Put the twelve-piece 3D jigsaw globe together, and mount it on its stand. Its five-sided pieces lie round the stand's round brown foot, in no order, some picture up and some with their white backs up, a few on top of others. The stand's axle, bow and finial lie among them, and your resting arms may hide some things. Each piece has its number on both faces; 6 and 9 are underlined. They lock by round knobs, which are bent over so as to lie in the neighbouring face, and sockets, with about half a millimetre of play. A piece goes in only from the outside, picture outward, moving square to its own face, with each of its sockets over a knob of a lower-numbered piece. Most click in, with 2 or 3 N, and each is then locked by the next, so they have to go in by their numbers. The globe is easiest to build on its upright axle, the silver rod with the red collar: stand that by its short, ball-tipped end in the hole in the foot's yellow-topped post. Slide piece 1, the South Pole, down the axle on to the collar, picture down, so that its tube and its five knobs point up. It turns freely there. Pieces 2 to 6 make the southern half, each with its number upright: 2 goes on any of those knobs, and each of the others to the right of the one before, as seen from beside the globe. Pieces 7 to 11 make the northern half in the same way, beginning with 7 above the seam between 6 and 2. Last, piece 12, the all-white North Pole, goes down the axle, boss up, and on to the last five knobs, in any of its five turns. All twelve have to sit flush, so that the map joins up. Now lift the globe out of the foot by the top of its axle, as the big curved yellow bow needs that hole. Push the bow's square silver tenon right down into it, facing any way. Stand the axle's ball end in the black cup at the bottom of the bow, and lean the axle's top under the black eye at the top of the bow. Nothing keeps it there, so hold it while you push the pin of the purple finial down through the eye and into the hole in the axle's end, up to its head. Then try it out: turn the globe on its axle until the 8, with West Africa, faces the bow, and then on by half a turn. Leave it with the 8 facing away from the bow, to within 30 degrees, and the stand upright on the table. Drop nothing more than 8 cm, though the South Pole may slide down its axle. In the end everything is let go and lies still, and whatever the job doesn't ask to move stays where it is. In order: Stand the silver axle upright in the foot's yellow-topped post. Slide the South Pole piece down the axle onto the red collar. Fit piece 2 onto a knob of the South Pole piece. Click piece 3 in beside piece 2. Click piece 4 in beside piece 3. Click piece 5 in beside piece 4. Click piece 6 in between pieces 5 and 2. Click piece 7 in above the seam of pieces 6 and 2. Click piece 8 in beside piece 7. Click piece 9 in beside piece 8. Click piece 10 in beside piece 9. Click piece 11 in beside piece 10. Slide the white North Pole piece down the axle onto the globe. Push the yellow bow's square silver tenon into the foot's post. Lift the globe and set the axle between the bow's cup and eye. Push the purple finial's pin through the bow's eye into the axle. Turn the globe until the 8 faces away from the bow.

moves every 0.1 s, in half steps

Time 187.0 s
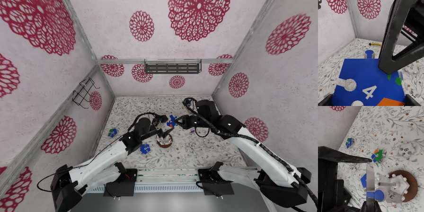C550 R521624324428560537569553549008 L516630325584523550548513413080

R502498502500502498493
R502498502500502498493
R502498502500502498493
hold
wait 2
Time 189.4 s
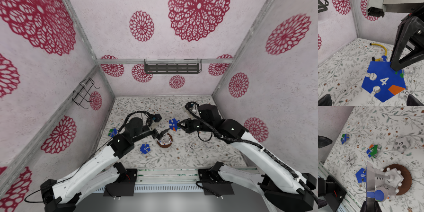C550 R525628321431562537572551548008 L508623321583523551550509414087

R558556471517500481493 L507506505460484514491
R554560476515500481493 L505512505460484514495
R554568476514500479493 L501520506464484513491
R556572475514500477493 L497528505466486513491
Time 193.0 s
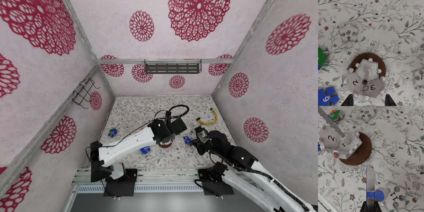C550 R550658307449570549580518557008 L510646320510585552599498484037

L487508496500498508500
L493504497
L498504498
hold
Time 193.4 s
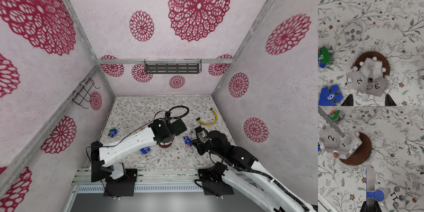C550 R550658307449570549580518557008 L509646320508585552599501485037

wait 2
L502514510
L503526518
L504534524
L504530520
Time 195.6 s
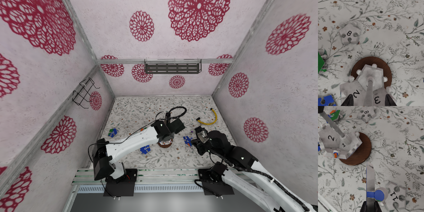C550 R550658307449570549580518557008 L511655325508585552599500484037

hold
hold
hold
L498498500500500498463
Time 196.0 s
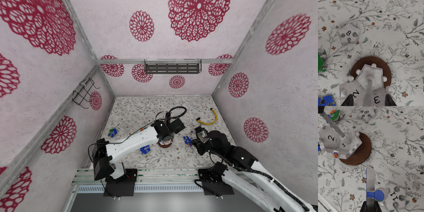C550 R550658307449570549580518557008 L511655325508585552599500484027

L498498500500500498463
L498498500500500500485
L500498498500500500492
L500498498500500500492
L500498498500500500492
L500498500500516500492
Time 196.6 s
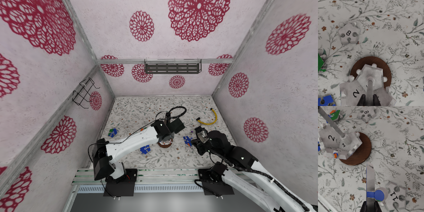C550 R550658307449570549580518557008 L511655325509585552599500483010

L500498500500532500492
L500498498500544500492
L504498497500552500492
L506498497502558502492
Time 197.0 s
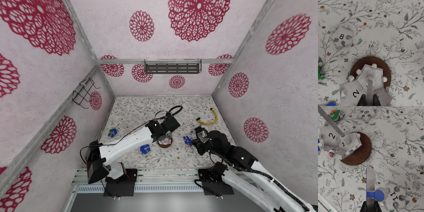C550 R550658307449570549580518557008 L510655325519585549594498466010

L507498497503560504492
L507498497503562504492
L507498497503562504492
L507498495502562502492
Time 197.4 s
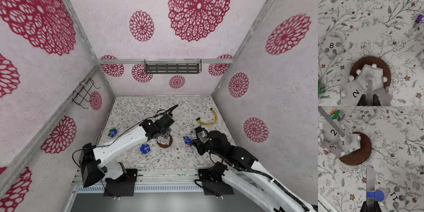C550 R550658307449570549580518557008 L510655325532585541581498442010

L507498493502562502492
L507498493502562502492
L507498493502562502492
L506498491504562501492
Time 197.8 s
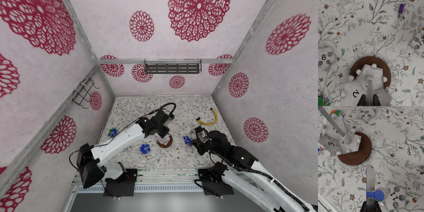C550 R550658307449570549580518557008 L510655325541585532565498424010

L506498491504562501492
L506498491502562502492
L505498493502562502492
L505498493500562502492
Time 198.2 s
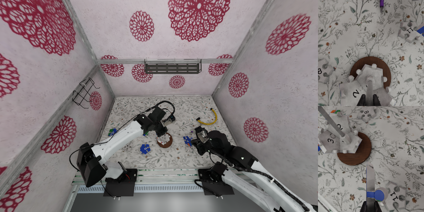C550 R550658307449570549580518557008 L510655325549585519538498408010

L505498493500562502492
L500506490499546504492
L495510487495530505492
L493514485493516507492
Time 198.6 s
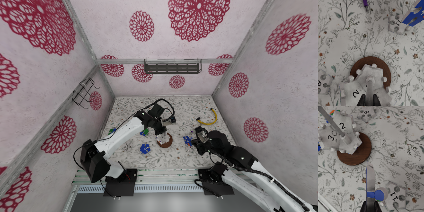C550 R550658307449570549580518557008 L510655324552585509519499402010

L491520485492508510492
L489524484488504510492
L485530483486504513492
L485532483485502515492
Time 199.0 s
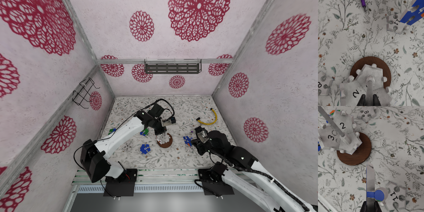C550 R550658307449570549580518557008 L510655324552585509517500401010

L485532483484502513492
L485532483484502513492
L485532483484502513492
L485532483484500513492
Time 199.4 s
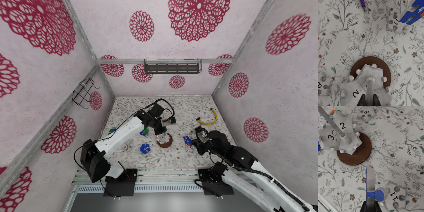C550 R550658307449570549580518557008 L510655324552585508516500401010

L485532483484500513492
L485530483486500513492
L485530483486500513492
L485530483486500513492
R495508495504492489493 L485530483486500513492
R490516492506482478493 L485530483486500513492
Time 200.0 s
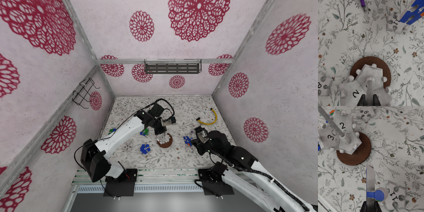C550 R550659306449571549579517558008 L510655324552585508516499401010

R488526488508472468493 L485530483486500513492
R488530488509468464493 L485530483486500513492
R490528490511468461493 L485530483486500513492
R490522490513468463493 L485530485486500513492
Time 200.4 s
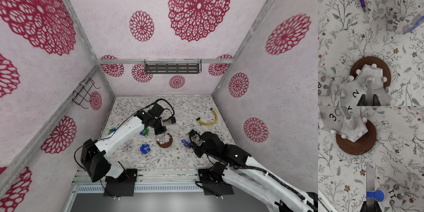C550 R547663304453577543572505569008 L510655324552585508516499401010

R490520492515468463493 L485530485488500512492
R491518494515468463493 L485530485488500512492
R489514496515468463493 L485530483486500513492
R487512496515466463493 L485530483486500513492
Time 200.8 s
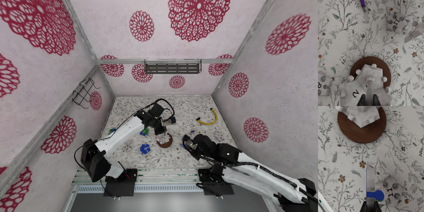C550 R545670301463585538556488582008 L510655324552585508516499401010

R484506499518466464493 L485530483486500513492
R482502499518466464493 L485530483486500513492
R476498502518466466493 L485530483486500513492
R474496503518466466493 L485530483486500513492
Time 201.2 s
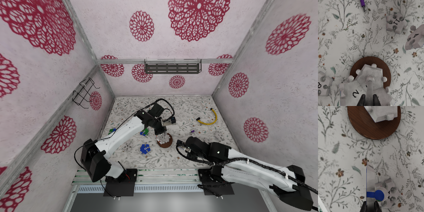C550 R541673300472589536537476590008 L510655324552585508516499401010

R467494506518466466493 L485530485488500512492
R463492507518464466493 L485530485488500512492
R447488512518464466493 L485530483486500513492
R439488513518464466493 L485530483486500513492
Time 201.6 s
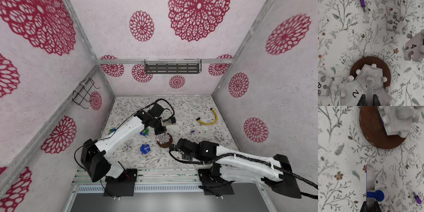C550 R535673300478591536519467593008 L510655324552585508516499401010

R436490514518464466493 L485530483486500513492
R441492513517468470493 L485530483486500513492
R453494511515472473493 L485530483486500513492
R465496507514478477493 L485530483486500513491
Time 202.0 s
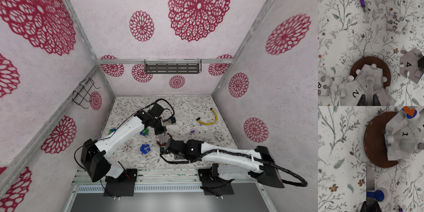C550 R523673302484591539497460592008 L510655324552585508516499401010

R474498503512480479493 L485530485488500512491
R482500501511484482493 L485530485488500512491
R484500503509486482493 L485530483486500513491
R486498503507488484493 L485530483486500513491
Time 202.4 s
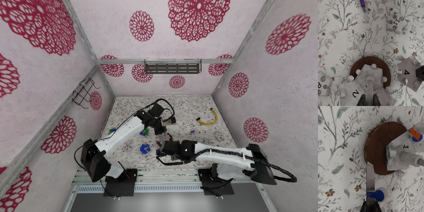C550 R518674302486591540488458590008 L510655324552585508516499401010

R486498503507490484493 L485530483486500513491
R488498502508490486493 L485530483486500513491
R488500500507490484493 L485530483486500513491
R494498501508492486493 L485530483486500513491
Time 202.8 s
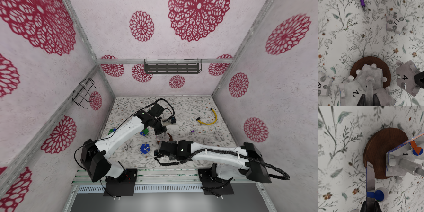C550 R515675302488590541484458589008 L510655324552585508516499401010

R500496500506494489493 L485530485488500512491
R504496501506496491493 L485530485488500512491
R506496501504496491493 L485530483486500513491
R506494501504496491493 L485530483486500513491
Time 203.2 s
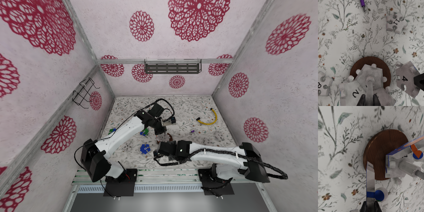C550 R515675302488590541482457589008 L510655324552585508516499401010

R506496501504496491493 L485530483486500513491
R504496501505498493493 L485530483486500513491
L485530483486500513491
L485530483486500513491
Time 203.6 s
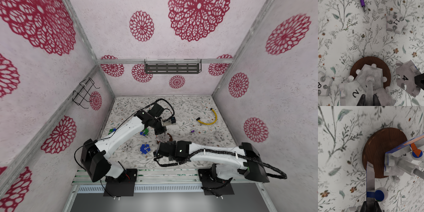C550 R516674302490590543480456587008 L510655324552585508516499401010

L485530483486500513491
L485530485488500512491
L485530485488500512491
L485530483486500513491
R494508509 L485530483486500513491
R489514516 L485530483486500513491
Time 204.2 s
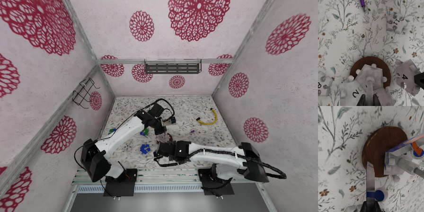C550 R516675302491590543479456587008 L510655324552585508516499401010

R484518521 L485530483486500513491
R482516524 L485530483486500513491
R482510524499502506493 L485530483486500513491
R485504519500502508493 L485530485488500512491
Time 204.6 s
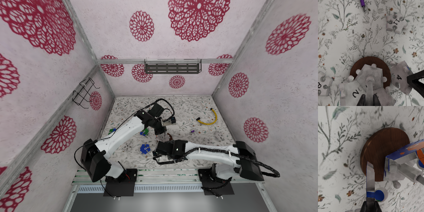C550 R515678305493590543478456587008 L510655324552585508516499401010

R486502515500500508493 L485530485488500512491
R486498515499500506493 L485530483486500513491
R489498516499500506493 L485530483486500513491
R489496516 L485530483486500513491
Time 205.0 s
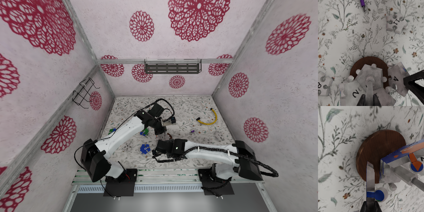C550 R514677306492589544478455587008 L510655324552585508516499401010

R491496516497502505493 L485530483486500513491
R490496512497502505493 L485530483486500513491
R493500507 L485530483486500513491
R496502503 L485530483486500513491
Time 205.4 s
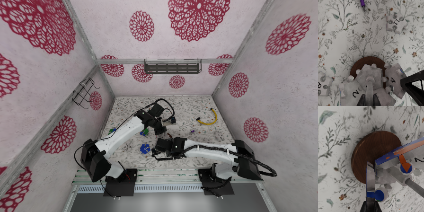C550 R513677308491589545479455587008 L510655324552585508516499401010

R498504500 L485530485488500512491
R498504500 L485530485488500512491
R498504502 L485530485486500513491
R498504500 L485530483486500513491
R498504500 L485530483486500513491
R496502499 L485530483486500513491
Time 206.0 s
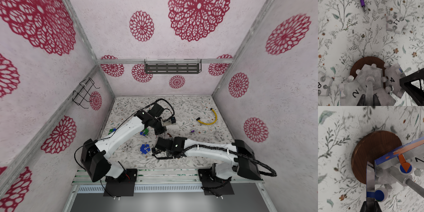C550 R513677308491590543480456587008 L510655324552585508516499401010

L485530483486500513491
L485530483486500513491
L485530485488500512491
L485530485488500512491
L485530483486500513491
L485530483486500513491
R502502498502498500493 L485530483486500513491
R504502497 L485530483486500513491
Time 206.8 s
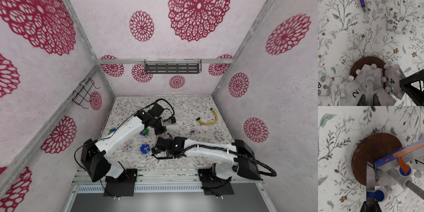C550 R512677308490590543480456587008 L510655324552585508516499401010

R504502499 L485530483486500513491
R506502501 L485530483488500512491
R507500503 L485530483488500512491
R507500503 L485530483486500513491
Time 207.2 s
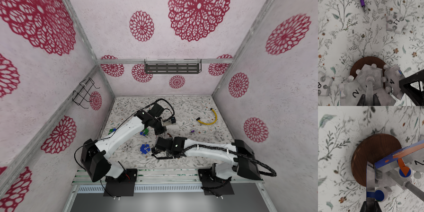C550 R512677308489590543479456587008 L510655324552585508516499401010

R507500503 L485532483486500513491
R506500501 L485530483486500513491
R506500501502502500493 L485530483486500513491
R504500501 L485530483486500513491
R505498503 L485530483486500513491
R505498503 L485530483486500513491
R505498503 L485530483486500513491
R505498503 L485530483486500513491
R505498503 L485530485488500512491
R505498503 L485530485488500512491
R503498504 L485530483486500513491
R503496504 L485530483486500513491
R500496502 L485530483486500513491
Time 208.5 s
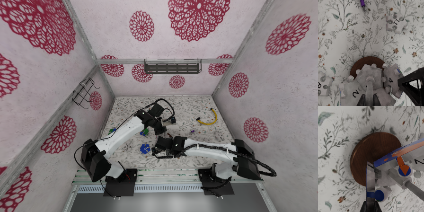C550 R512677309490590543479456587008 L510655324552585508516499401010

R500496502 L485530483486500513491
L485530483486500513491
L485530483486500513491
L485530483486500513491
L485530485488500512491
L485530485488500512491
L485530483488500512491
R498496500 L485530483486500513491
R498496498502500502493 L485532483486500513491
R498494502 L485532483486500513491
R499494506 L485530483486500513491
R498490511505502503493 L485530483486500513491
R494486513507502503493 L485530483486500513491
R493482518509504504493 L485530483486500513491
R492478522509504504493 L485530483486500513491
R489474527511504506493 L485530483486500513491
R487470531514504508493 L485530483486500513491
R487470531514504508493 L485530483486500513491
R485470529514504508493 L485530485488500512491
R485470529514504508493 L485530485488500512491
R485470529514504508493 L485530483486500513491
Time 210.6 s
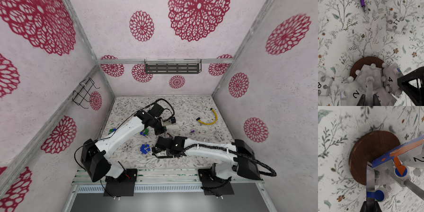C550 R513677310491589544479455587008 L510655324552585508516499401010

R486476525512504508493 L485530483486500513491
R489482516507502507493 L485530483486500513491
R491492506503500504493 L485530483486500513491
R494496501500500502493 L485530483486500513491
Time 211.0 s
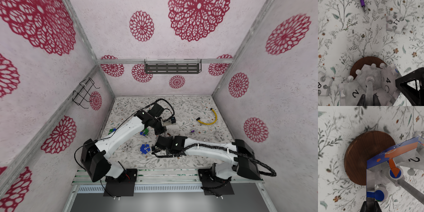C550 R512676311490588546480453586008 L510655324552585508516499401010

R495500497498498500493 L485530483486500513491
R497504494 L485530483488500512491
R497504494 L485530485488500512491
R497502494 L485530483486500513491
R497504494 L485530483486500513491
R497502494 L485530483486500513491
R497502494 L485530483486500513491
R497504494 L485530483486500513491
R497504496 L485530483486500513491
R497502496 L485530483488500512491
R497502496 L485530483488500512491
R497502496 L485530483486500513491
R497502496 L485530483486500513491
R498502498 L485530483486500513491
R498502498 L485530483486500513491
L485530483486500513491
L485530483486500513491
L485530483486500513491
L485530485488500512491
L485530485488500512491
L485530483486500513491
L485530483486500513491
L485530483486500513491
L490522488490500510491
L494512491493500505491
L499504494496500503491
L504496497498502500491
R500502498498500500540 L504496497498502500521
R500502498498500500540 L504498497498502500521
R502502498498500500532 L504496499498502500517
R504502497498500498506 L507488503
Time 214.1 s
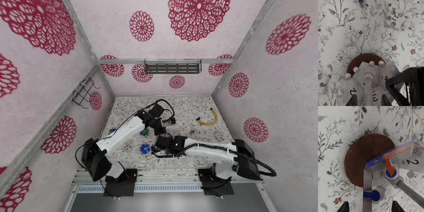C550 R511676311489588545481453586050 L509657323550586505516497401029

R506502499 L509484504503500495500
R506502499 L511482506505500495500
R506502499 L511482506505500493500
R506502499 L509484506505500495500
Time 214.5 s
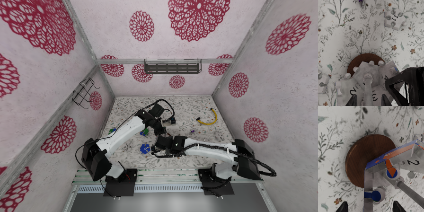C550 R511676310488589545481454586051 L509657323550586506516497401029

R506494499 L505480505503500495500
R506486499 L500476502
R505476493 L490468500
R504466489 L478468494
